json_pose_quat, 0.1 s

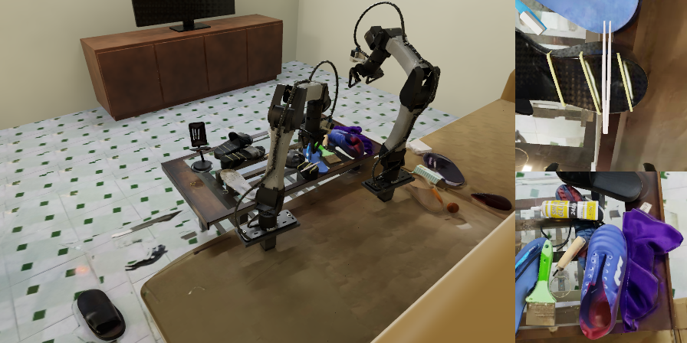R 287 -322 318, 49 2 -87, 1 -100 -1, 93. L 195 -21 134, 1 2 -100, -99 -17 -1, 45. Camera -754 717 826, 73 -39 -56, -47 -88 -1
{"right": {"position": [0.287, -0.322, 0.318], "rotation": [0.008, -0.967, -0.005, -0.255], "gripper": 0.093}, "left": {"position": [0.195, -0.021, 0.134], "rotation": [0.010, -0.765, 0.644, 0.003], "gripper": 0.045}}

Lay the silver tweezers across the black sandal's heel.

{"right": {"position": [0.287, -0.321, 0.317]}, "left": {"position": [0.190, -0.017, 0.161], "rotation": [0.001, -0.766, 0.643, 0.001]}}
